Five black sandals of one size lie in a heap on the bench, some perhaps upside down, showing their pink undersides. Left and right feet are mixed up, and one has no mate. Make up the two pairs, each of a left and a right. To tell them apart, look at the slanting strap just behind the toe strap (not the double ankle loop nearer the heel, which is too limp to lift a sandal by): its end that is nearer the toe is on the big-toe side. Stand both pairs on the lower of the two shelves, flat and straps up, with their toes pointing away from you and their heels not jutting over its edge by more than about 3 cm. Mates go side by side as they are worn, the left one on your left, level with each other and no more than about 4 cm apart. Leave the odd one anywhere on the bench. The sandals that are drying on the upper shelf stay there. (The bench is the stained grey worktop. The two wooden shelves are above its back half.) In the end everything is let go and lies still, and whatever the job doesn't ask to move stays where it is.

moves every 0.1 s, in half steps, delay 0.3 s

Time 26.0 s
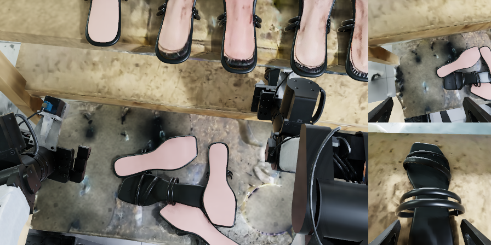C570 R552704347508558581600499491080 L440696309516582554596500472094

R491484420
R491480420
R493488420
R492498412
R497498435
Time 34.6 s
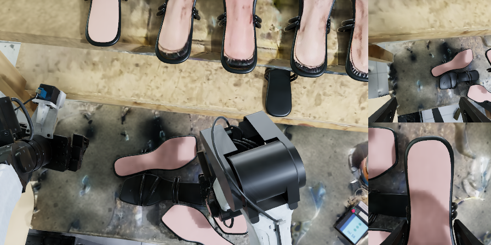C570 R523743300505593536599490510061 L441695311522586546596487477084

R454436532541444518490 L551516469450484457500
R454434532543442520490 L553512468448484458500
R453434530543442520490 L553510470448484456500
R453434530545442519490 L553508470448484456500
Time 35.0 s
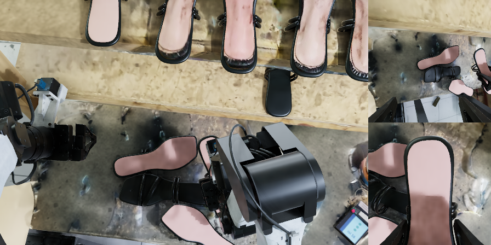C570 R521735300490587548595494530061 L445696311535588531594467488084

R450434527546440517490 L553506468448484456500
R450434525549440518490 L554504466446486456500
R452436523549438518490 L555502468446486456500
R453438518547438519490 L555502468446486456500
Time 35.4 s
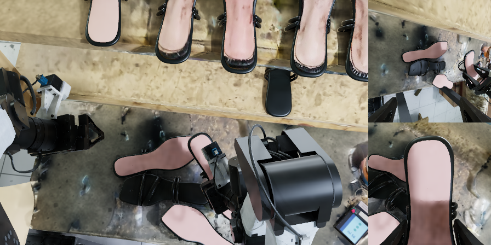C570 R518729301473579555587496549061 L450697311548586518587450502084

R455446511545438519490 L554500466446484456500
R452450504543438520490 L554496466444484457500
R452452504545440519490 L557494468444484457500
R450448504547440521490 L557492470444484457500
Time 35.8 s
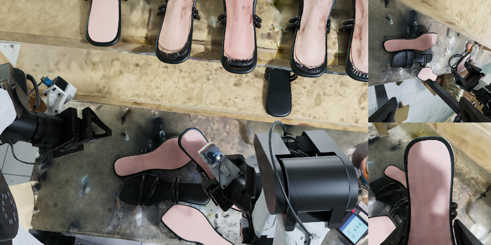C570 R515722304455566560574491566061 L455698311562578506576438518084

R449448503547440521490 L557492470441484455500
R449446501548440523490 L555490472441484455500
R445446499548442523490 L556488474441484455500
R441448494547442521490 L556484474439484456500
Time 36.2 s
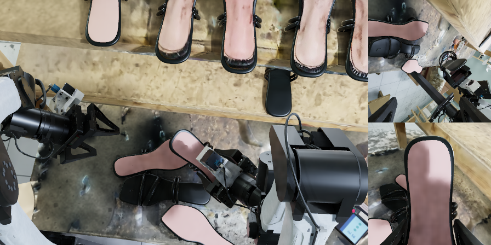C570 R511717306438553557559484579061 L460699310575567497563431535084

R438448495545442521490 L556484476439486456500
R436448495545442521490 L557482478439484456500
R449460490534454517490 L544482478450488466500
R450466486530458514490 L541478479453488469500
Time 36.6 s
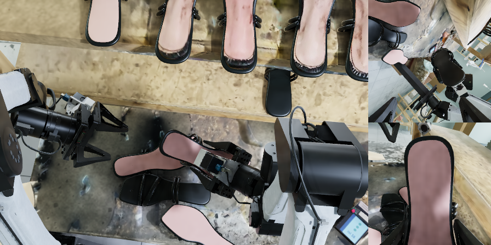C570 R506711308422537551543472586061 L466701310586551490548429551084

R454472485525462513490 L537478484455490473500
R455472491525462513490 L537482484455490473500
R460476492523466513490 L535486480458492474500
R470486486517474511490 L531486481460492476500
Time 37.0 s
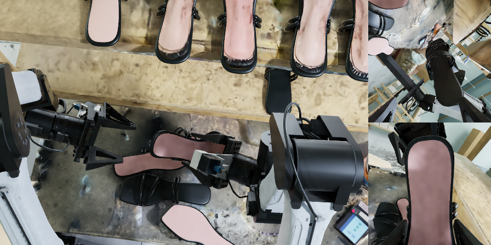C570 R500706310413526541530461587061 L471700310592537488536432564084

R479492480510480508490 L530484486461492478500
R483496479508484507490 L530484486461492480500
R486496483508486507490 L532486485461492480500
R486496483508486507490 L530486486461492480500
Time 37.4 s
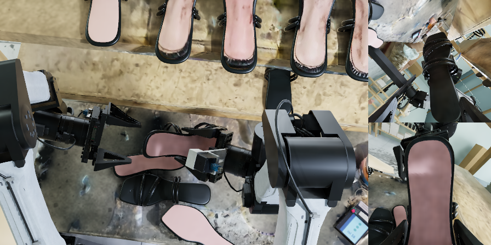C570 R497703311408520535523455586061 L474701310595527487528435571084

R486498483505486505490 L526488486464494483500
R488498484503488505490 L517488486467496487500
R492496491505492503490 L513486485471496490500
R497498497 L511488483472498492500
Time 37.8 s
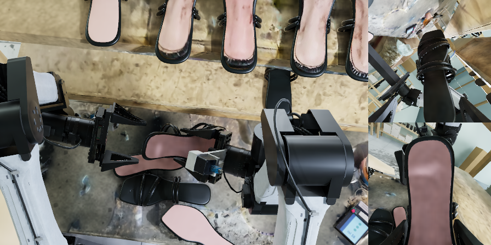C570 R496703311407519533521454586061 L478701311597520488522438576084

L510490481472498494500
L508490482472500494500
L508490482474500495500
L505492485479500496500
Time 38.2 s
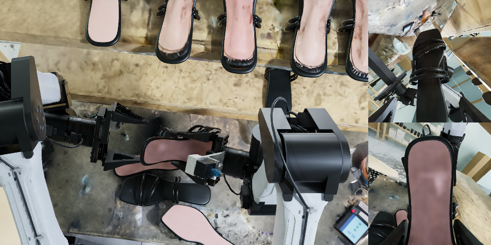C570 R495703309406516529519453586061 L478700311598517489519440577084

L504490491487500497500
L503494493489500498500
L501498494
L499500496
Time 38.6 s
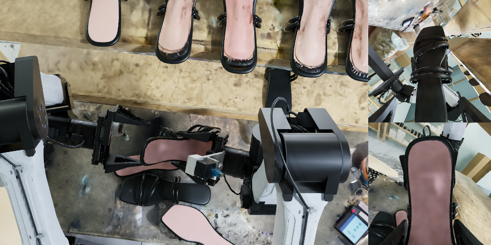C570 R495702309406516529518452586061 L479699310598514488518446582084

hold
hold
hold
L517492492
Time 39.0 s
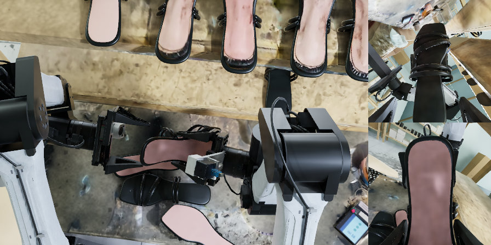C570 R495702309406516529518452586061 L480699309598513487517449584084

L532484485500500500500
L539476483
L536470496506498501500
L526470509510496500500
L521478510510494500500
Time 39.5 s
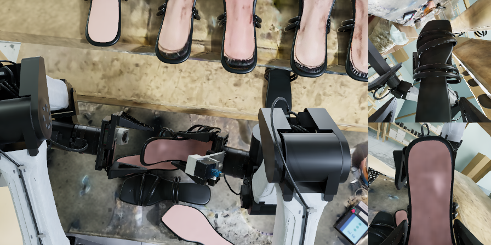C570 R495702309406516529518452586061 L483698305598511486518453587084

L518482508510496500500
L516482507513496501500
L515482511513496501500
L513482512513496501500
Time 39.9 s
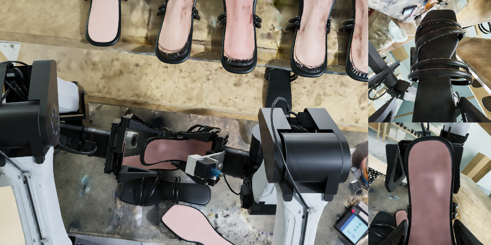C570 R495702309406516529518452586061 L487696303598511485518455587084

L511486512512498499500
L510486510512498499500
L506486511512498499460
L505486513512498499460
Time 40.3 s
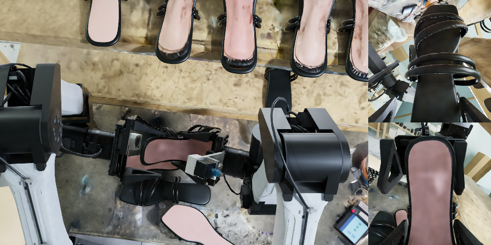C570 R495703309406516529518453586061 L489694302598512486518455587084

L502488512513498501460
R501498504 L501494504511502504460
R501498504 L501494504513502503460
R501498504 L501494504513504501460
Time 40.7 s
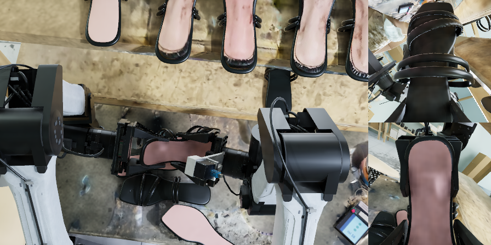C570 R494703308405516528518452586061 L490693303599510488515454588050

L501494504511504502490
L501496504509504502490
L500496502509502502490
L500498502507502503490
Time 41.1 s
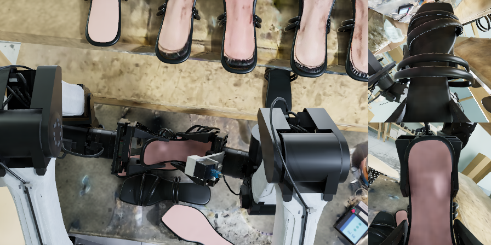C570 R494703309405516528518452586061 L490693303599511488515454587050

R502504498 L500500500506502501490
R501506496494500499490
R501506494492500500490
R499506494492500500490
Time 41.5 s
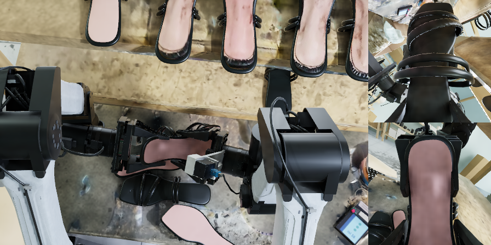C570 R494702310406515529518450585061 L491692304599511488516451586050

R499506494494500501490
R499506494
R501506496
R501506496494500501490
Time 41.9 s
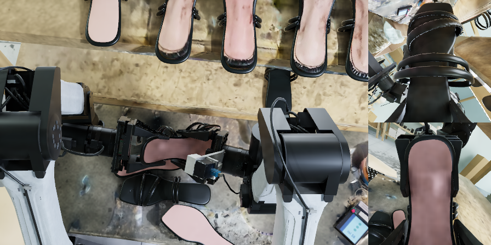C570 R494702310406516529518450585061 L491692304599511489516451586050

R499506496494500501490
R499506496494498501490
R499506496494498501526
R499506496494500501526
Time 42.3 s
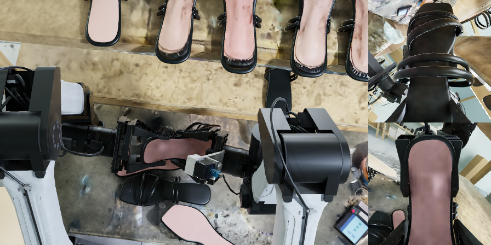C570 R494701310406515529518449584061 L491692304599511488516450585050

R499506496494500501523
R500496502508498498500 L499496506491494498490
R501490504512498498500 L500496508489492496490
R499490504514498499500 L500494508487492497490
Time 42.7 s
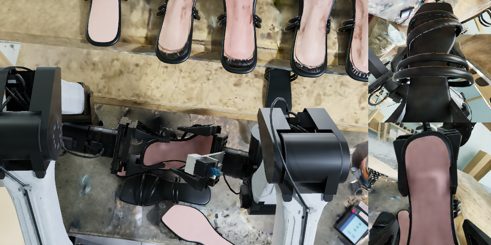C570 R494703309406517528519456588086 L491693303598514485520446582050

R528482498514498499500 L500496508489494498490
R557478490514498499500 L500496508491494498490
R560478485510498500500 L502496508493494497490
R560480475498508498500 L501496506495496497490
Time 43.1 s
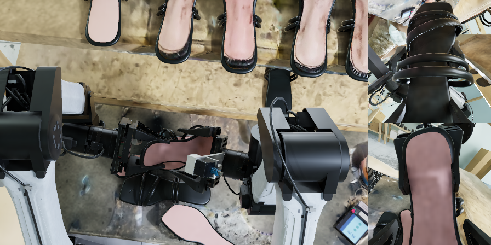C570 R495704308406518528518457588086 L491693303598514485520447582050

R554490466482518500500 L501498504
R556492464473526500500 L484482483513502505490
R561490477471532498500 L469466462528504515490
R541494489479524496500 L471466461528506515490
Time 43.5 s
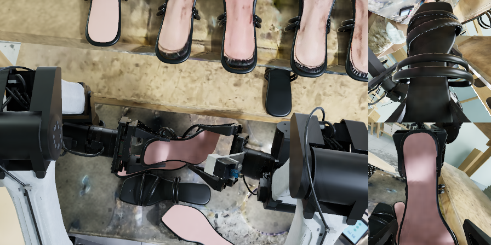C570 R505701308408518535523453585086 L491693304598512487518450585050

R539498492476526495500 L468462466541508520490
R543504491472530496500 L469470468546510525490
R553502491466538495500 L465472460549508530490
R558500496464542495500 L465470469556506531490
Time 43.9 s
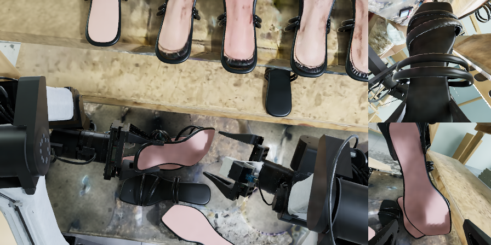C570 R514699305414523546535462586086 L488687300598516489518445582050

R554502495462542496500 L467478480556504533490
R554506493460542496500 L468486486552502534490
R553508491459544499500 L470494494552500534490
R555510488459546499500 L469498500552498534490
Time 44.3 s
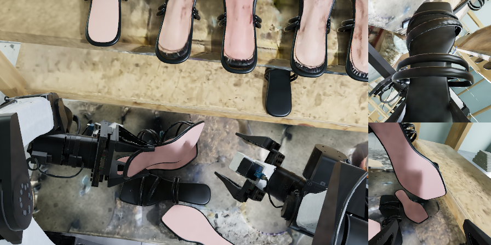C570 R522698305424532557549471582086 L483680296596528494524430567050

R554510486459546499500 L469504509554498534490
R554512484459546499500 L470508514555496535490
R554512484459546499500 L469514525557496537490
R556512486459548499500 L468516531557496537490
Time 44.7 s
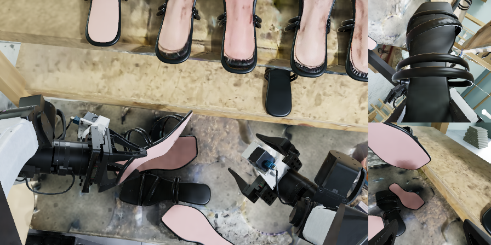C570 R530696305439543566565481573086 L480676293592540503533420550050

R557508488461548498500 L464520544559494539490
R561502491463548498500 L464522553561492538490
R564498493464550495500 L462524561564492540490
R564496493464550495500 L458522572564492540490
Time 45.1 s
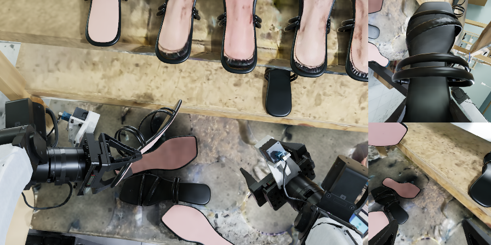C570 R538697303454556569580491560086 L477676294586549515542416533050

R563496489464550495500 L454520583566490541490
R561494489466550495500 L454520590568488543490
R561494487466550493500 L452516594571488544490
R561490487468550493500 L450510601573488546490
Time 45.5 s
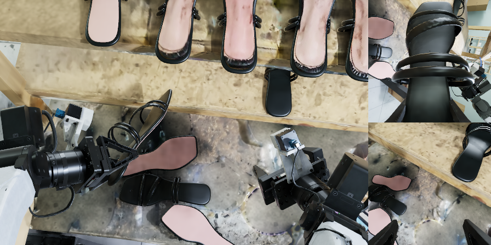C570 R546697302471569567591498542086 L474681297579556527553417519050

R545490490476536495500 L447502607574486548490
R527492494487522495500 L446498612574486550490
R514492497493512497500 L444498612570486553490
R509490502499506496500 L441496615571486555490
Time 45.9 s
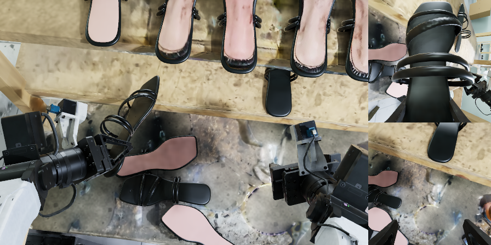C570 R554697300488580559598500520086 L470687304569560541564423505050

R508486509 L437494618570488561490
R508484510503502495500 L435490620569488563490
R506484511 L434488624565490568490
R506488509 L433486629564490568490
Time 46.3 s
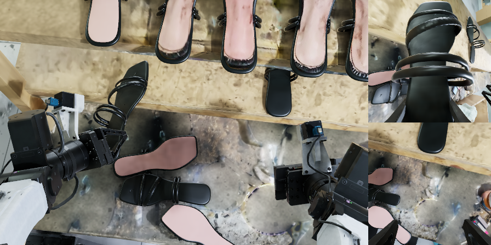C570 R556698298492583555599501513086 L465694313556563554576435496050

R503494505 L435480638560490569490
L436470651558490570490
L440460633551488559490
L449458625546486554490
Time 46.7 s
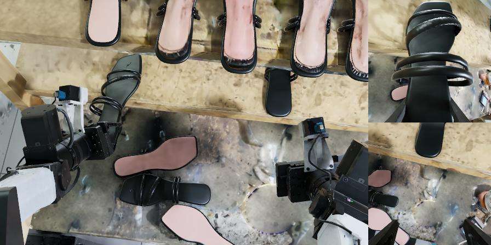C570 R557696299494583556599499512086 L460703321542567561589455489050

L455458618543486548490
L464456618540488545490
L466454607539486539490
L468452599538488535490
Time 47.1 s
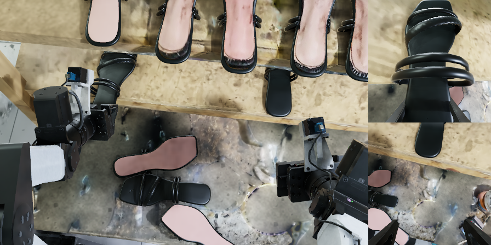C570 R557696300494583556599499512086 L456706334528569567596477485049

L467458607533488530490
L469460613532488526490
L470464617529488522490
L469468623529488522490
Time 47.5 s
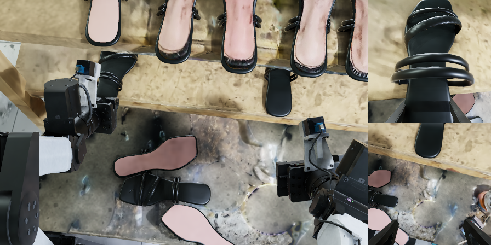C570 R557696300494583556599499512086 L456707338522571568598486483049

L470472627531488522490
L470474629533488522490
L470478629537488521490
L470482629539488520490
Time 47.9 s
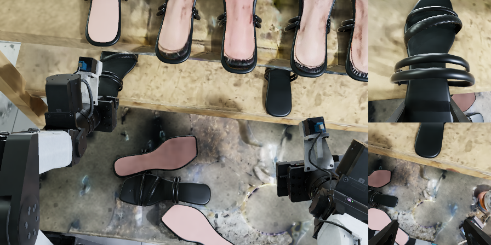C570 R557696300494583556599499512086 L456707338520574564598487483049

L470482629541488520490
L470482629541488520490
L470482631541488520490
L470478631543488520490
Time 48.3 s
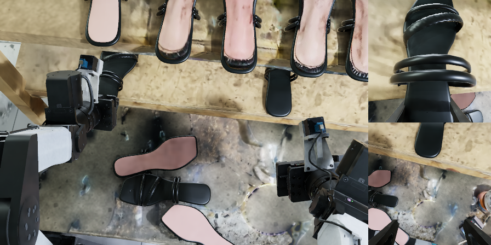C570 R557696300494583556599499512086 L456707338520576562598488483049

L470482629541488520490
L470482631543488520490
L470482629543488520490
L470482631543488520490
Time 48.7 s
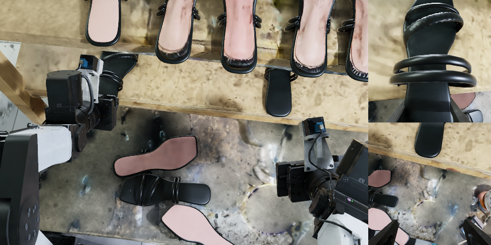C570 R557696300494583556599499512086 L456707338520576561598488483049

L470482631543488520490
L470482629543488518490
L470482629543488518490
L470482629543488518490
L470482631543488518490
L500500500500500500490
hold
L497490503
L497490503
L497490503
L497490503
L497490503
L489474498512496510490
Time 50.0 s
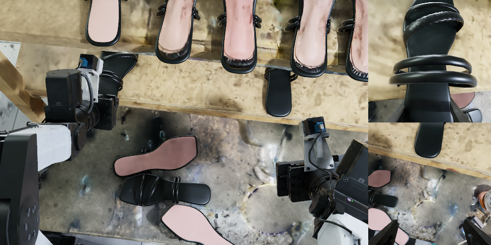C570 R557696300494583556599499512086 L456707338520577560598487483049

L484456493520492516490
L479446498527488521490
L471436518534484526490
L469438539536484523490
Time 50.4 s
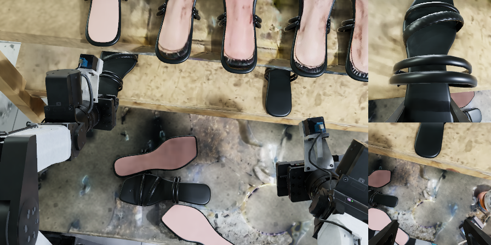C570 R557696300494583556599499512086 L456707336520577560598487483049

L469440547535486519490
L474442551534488515490
L478442550533490511490
L480442549533492511490
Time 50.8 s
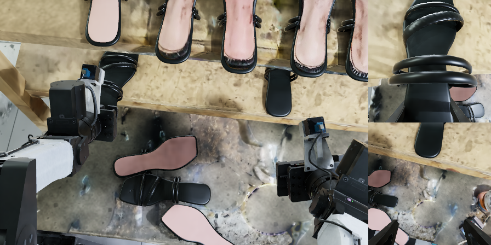C570 R557696300494583556599499512086 L456706331515578560599493485049

L480442549533492511490
L483444546533492509490
L488452541528494506490
L493464534521498504490
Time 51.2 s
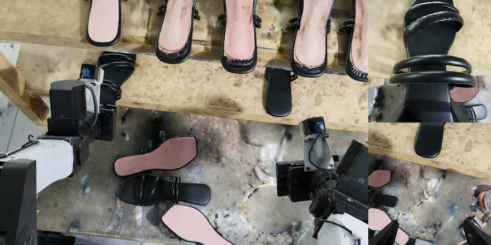C570 R557696300494583556599499512086 L455705332512578562599495486049

L497476525516500501490
L500482518512500499490
L501488512508500500490
L499496506
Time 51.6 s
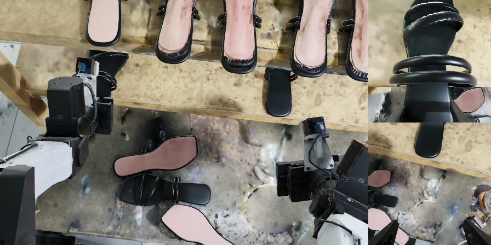C570 R557696300494583556599499512086 L453700336508572569599500489049

L500500500
hold
L502504498
L502504498
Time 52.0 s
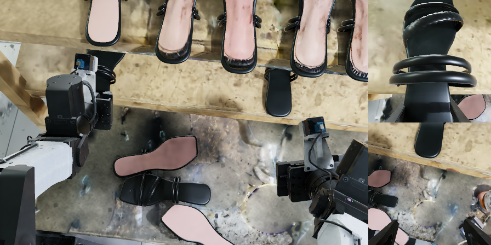C570 R557696300494583556599499512086 L453698338508569572599501489049

L502504498
L502504498
L502504498
L502504498
L502504498
L502504498
L498510521501504496490
L495516546503506493490
L495514546505506495490
L496502558510508492490
L499490562514510491490
L500490567514510491490
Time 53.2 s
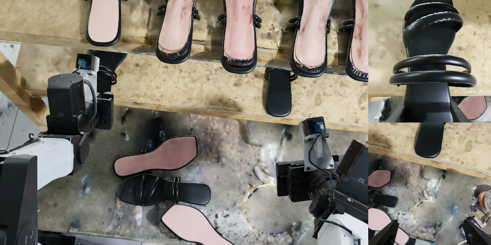C570 R557696300494583556599499512086 L453702339509570571599500488049

L503490553513508493490
L507494542507506494490
L507498535503506495490
L506500538
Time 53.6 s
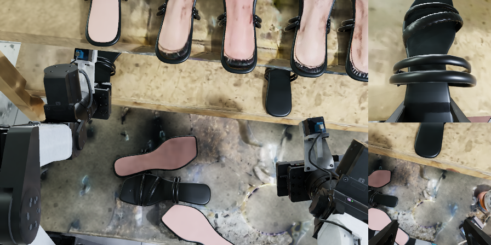C570 R557696300494583556599499512086 L452703346512568572599498486049

L505504532499504496490
L505508525
L506510519495504497490
L505514515495504497490
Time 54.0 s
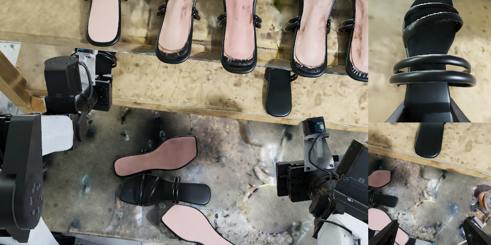C570 R557696300494583556599499512086 L452703351513566574599497484049

L505518513
L504516509
L504510507
L504502507
